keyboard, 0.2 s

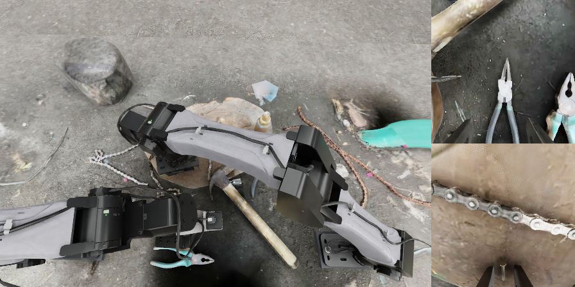R -97 542 166, 0 100 3, 97 0 24, 21. L -60 514 19, 43 90 3, 1 3 -100, 55. Camera 808, 0 92 40, 100 0 0

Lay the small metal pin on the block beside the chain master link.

R> d1 r1 s1 x1 L> r7 l1 x1
